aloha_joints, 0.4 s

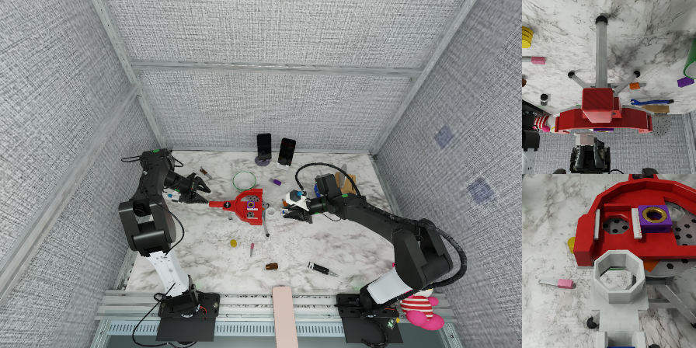R joints 24 93 56 -16 -53 -46, 288 -32 148, 2 87 -49, 100 -2 0, 26. L joints 15 111 97 -90 43 -68, 337 272 180, 0 -70 -71, 100 -2 3, 43. Camera -100 82 882, 62 -2 -79, 0 -100 2
[0.254, 1.934, 1.685, -1.563, 0.748, -1.193, 0.44, 0.419, 1.625, 0.984, -0.282, -0.917, -0.808, 0.26]

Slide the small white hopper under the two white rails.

[0.254, 1.933, 1.683, -1.582, 0.749, -1.193, 0.42, 0.419, 1.625, 0.984, -0.282, -0.917, -0.808, 0.00]
